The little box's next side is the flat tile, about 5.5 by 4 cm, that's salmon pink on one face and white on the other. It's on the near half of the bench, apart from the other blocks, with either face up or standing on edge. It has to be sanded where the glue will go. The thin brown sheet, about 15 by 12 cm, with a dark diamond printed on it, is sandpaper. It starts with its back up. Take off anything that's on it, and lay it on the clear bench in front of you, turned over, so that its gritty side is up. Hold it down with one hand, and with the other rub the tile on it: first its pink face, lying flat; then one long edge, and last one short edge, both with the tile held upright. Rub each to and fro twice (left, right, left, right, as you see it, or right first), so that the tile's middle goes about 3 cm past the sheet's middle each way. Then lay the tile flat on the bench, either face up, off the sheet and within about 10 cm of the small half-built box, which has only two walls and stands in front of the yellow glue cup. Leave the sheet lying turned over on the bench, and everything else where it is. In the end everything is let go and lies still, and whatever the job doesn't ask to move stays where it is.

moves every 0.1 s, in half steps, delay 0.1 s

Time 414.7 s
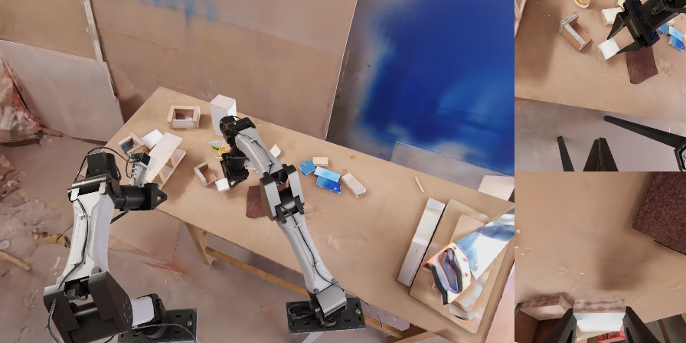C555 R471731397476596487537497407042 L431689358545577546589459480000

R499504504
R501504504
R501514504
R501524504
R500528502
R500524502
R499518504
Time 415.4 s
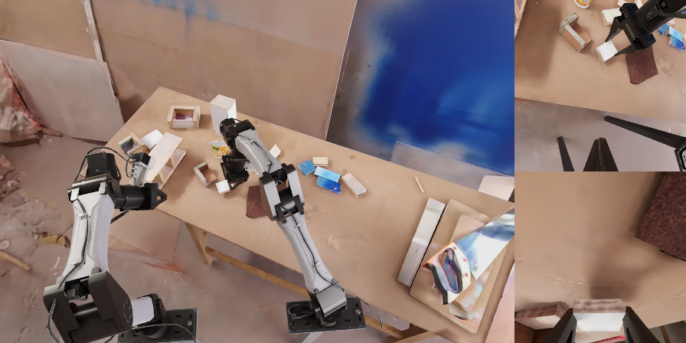C555 R471735397476596487537496407042 L431689358545576546589459480000

R499516504
R499514504
R501516504
R502516502
R500508502
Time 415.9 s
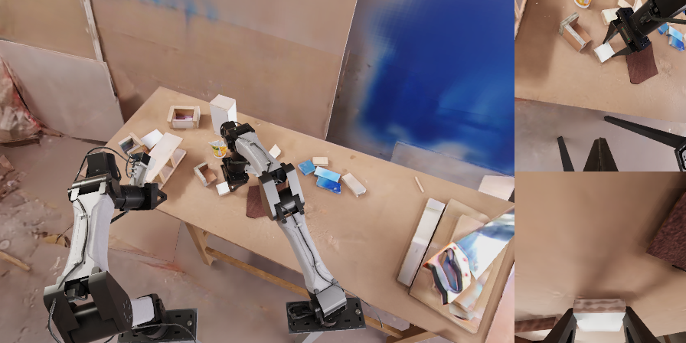C555 R471738397476596487537497407042 L431689358545576546589459480000

R500508502
R502508500
R504508497
R504508497
R502508498
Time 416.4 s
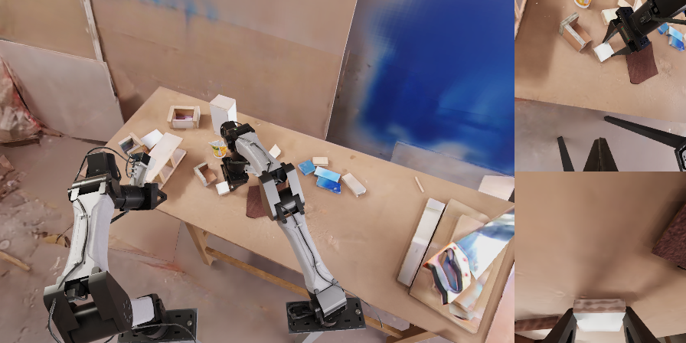C555 R470738397475596488537498407042 L431689358545576546589459480000

R502508498
R504508497
R504508497
R502508498
R502508498
R502508498
R502506498
R502506498
R502506498
R502506498
R502506498
R502506498
R500506498
R499506496
R502506498
R502506498
R502506498
R500506498
R502506498
R502500498498500498530 L500500500500500500540
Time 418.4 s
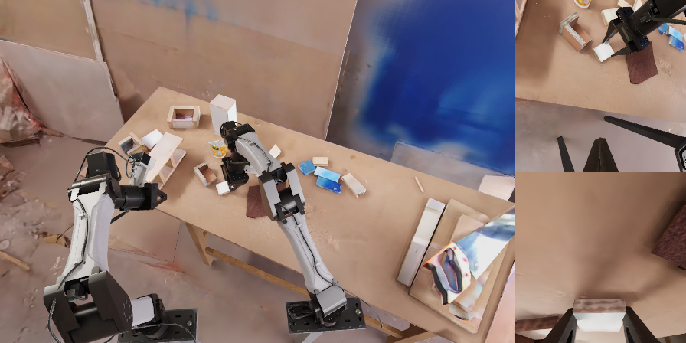C555 R470738397475596488537498407042 L431689358545576546589459480000

R502496498498500498530 L500500500500500500540
R502494498498500498527 L500500500500500500540
R500490500 L500500500500500500531
R504468497 L500500500500500500523
R507448495500500498500 L500500500500500500509
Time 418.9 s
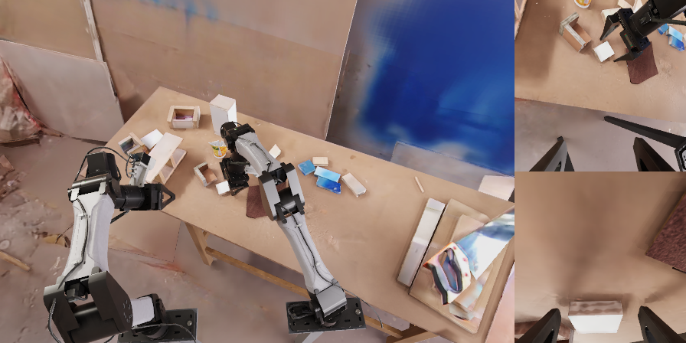C555 R471738397476596487537497407071 L431689358545576546589459480065

R517424506511498490500
R523402519524496487500
R523420519524496487500
R535416491523490479500
R540400470525482475500
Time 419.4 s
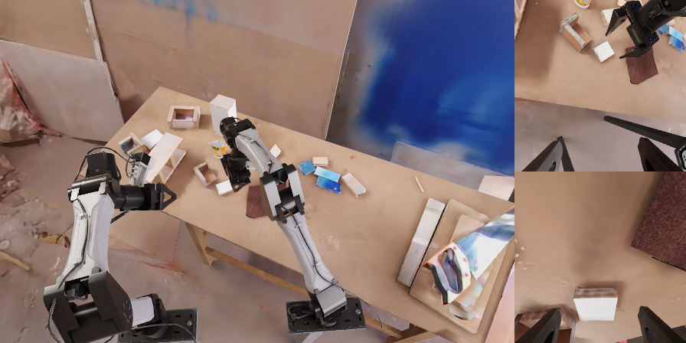C555 R474733398482598490537497407071 L431689358545576546589459480070

R537396463525480477500
R535392459527476474500
R538402455526474470500
R537420461523478473500
R541420456523476473500
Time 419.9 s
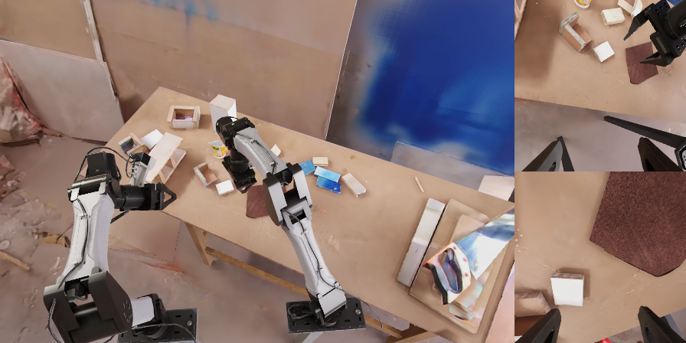C555 R481722389498600496548498412071 L431689358545576546589459480070

R541416456523476473500
R539418461523478475500
R528418464522478481500
R524428467520480483500
R522436469516482486500
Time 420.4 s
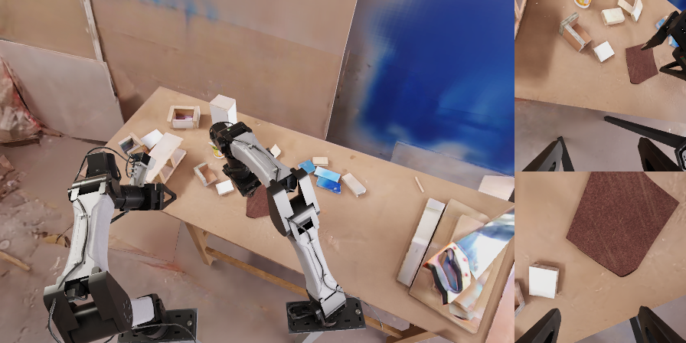C555 R486714381512599504558496419071 L431689358545576546589459480070

R520440471515486488500
R517444478513488492500
R515446480513490494500
R512448480512490496500
R508448481512490496500
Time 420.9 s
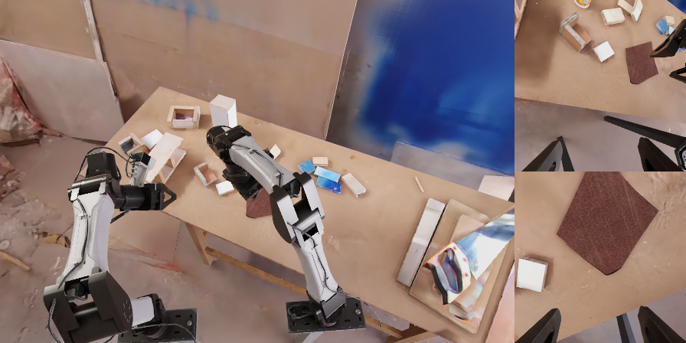C555 R488711376517598507563495423071 L431689358545576546589459480070

R505450479512490496500
R507450479512490496500
R510454483512492498500
R509456491512494498500
R509458495512496498500
